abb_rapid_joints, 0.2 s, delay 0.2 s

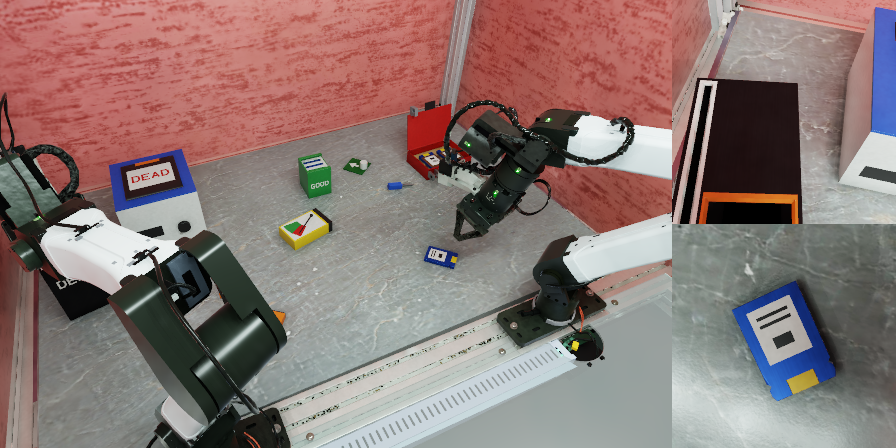R joints 28 50 40 -60 2 8, 166 -225 111, 32 13 -94, 33 -94 -2, 62. L joints 29 64 49 -17 19 7, 338 429 231, 86 11 -50, 16 -99 6, 51. Camera -322 261 701, 68 -30 -67, -41 -91 -1
T_ROB_R: MoveAbsJ [27.6,49.8,40.2,-60.2,1.7,8.4], vmax, fine, tool0;
T_ROB_R: g_MoveTo 61.7;
T_ROB_L: MoveAbsJ [28.9,63.9,49.5,-17.2,18.6,7.3], vmax, fine, tool0;
T_ROB_L: g_MoveTo 51.1;

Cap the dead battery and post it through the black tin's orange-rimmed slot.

T_ROB_R: MoveAbsJ [28.2,50.1,41.6,-61.8,2.6,7.6], vmax, fine, tool0;
T_ROB_R: g_MoveTo 62.5;
T_ROB_L: MoveAbsJ [30.6,64.5,52.2,-22.0,15.4,9.5], vmax, fine, tool0;
T_ROB_L: g_MoveTo 40.6;
